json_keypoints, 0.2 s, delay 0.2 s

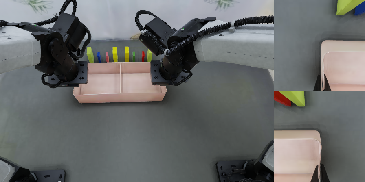R 284 -84 50, 20 0 -98, -1 -100 0, 2. L 288 194 52, 19 1 -98, 0 -100 -1, 2. Camera -2 33 571, 43 -5 -90, -5 -100 3
{"right": {"points": [260.5, -83.5, 167.7, 284.3, -72.4, 50.1, 284.1, -94.7, 50.1]}, "left": {"points": [264.4, 192.9, 170.0, 287.5, 183.1, 52.1, 287.5, 205.4, 52.4]}}

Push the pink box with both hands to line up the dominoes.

{"right": {"points": [250.9, -86.2, 166.5, 275.8, -77.2, 49.0, 275.6, -97.2, 49.1]}, "left": {"points": [254.2, 191.8, 167.6, 278.9, 181.0, 50.2, 279.1, 201.0, 50.1]}}
